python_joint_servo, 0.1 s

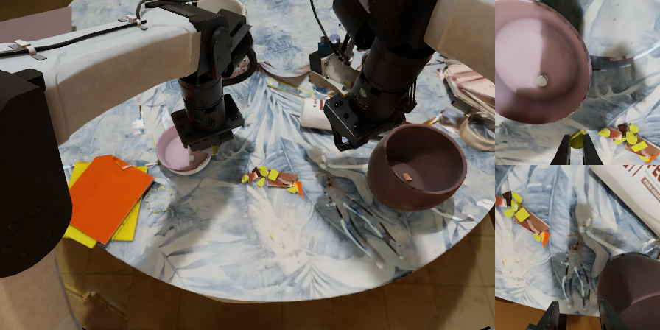R joints 20 102 91 -77 0 -13, 315 -136 148, 2 1 -100, 54 -84 0, 36. L joints -26 117 92 -67 0 -52, 342 85 68, -3 1 -100, 44 -90 -2, 12. Camera 54 6 556, 46 3 -89, 3 -100 -1
right.servo_j([0.348, 1.787, 1.586, -1.343, -0.002, -0.222])
right.gripper.move(0.036)
left.servo_j([-0.452, 2.036, 1.601, -1.162, 0.001, -0.908])
left.gripper.move(0.012)

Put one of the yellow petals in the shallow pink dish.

right.servo_j([0.422, 1.863, 1.569, -1.288, 0.003, -0.302])
right.gripper.move(0.037)
left.servo_j([-0.385, 2.031, 1.643, -1.178, -0.001, -0.979])
left.gripper.move(0.000)
